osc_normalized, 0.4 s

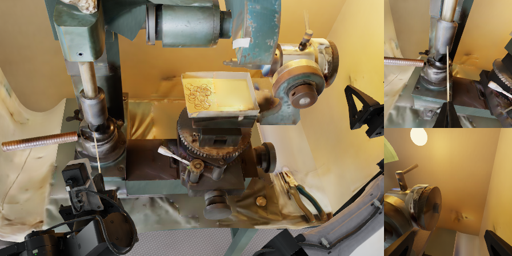R 292 -435 480, 98 22 0, 22 -98 -2, 91. L 214 79 292, 97 -2 -24, 3 -97 23, 2. Camera -122 -8 907, 59 -14 -79, -9 -99 11

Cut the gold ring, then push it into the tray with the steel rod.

[0.000, 0.000, 0.000, 0.000, 0.000, 0.000, -1.00, -0.029, 0.177, -0.232, 0.023, 0.056, 0.014, 1.00]
